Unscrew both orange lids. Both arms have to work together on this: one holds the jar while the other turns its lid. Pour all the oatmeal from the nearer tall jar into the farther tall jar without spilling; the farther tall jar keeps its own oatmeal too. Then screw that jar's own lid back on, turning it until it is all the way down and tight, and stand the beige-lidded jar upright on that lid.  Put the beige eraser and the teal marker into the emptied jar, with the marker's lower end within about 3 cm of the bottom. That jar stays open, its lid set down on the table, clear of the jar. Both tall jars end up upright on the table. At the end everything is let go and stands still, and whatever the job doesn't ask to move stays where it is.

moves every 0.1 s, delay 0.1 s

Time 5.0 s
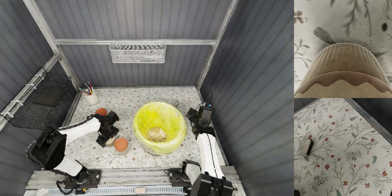C550 R583676356528559575585521451095 L438713329499600498558502581094

L498502503
L498501503
L499500502
hold
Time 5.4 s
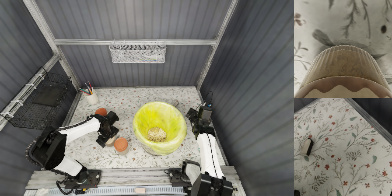C550 R583676356528559575585521451095 L438714329500600499558501581094

hold
hold
hold
L500499500500500500472
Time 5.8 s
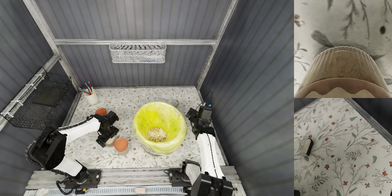C550 R583676356528559575585521451095 L438714329500600499558501581094

L500499501500500500472
L500499501500500500485
L499500500500500500485
L500499500500500500485
L498491500500503500490
L497482499500506500490
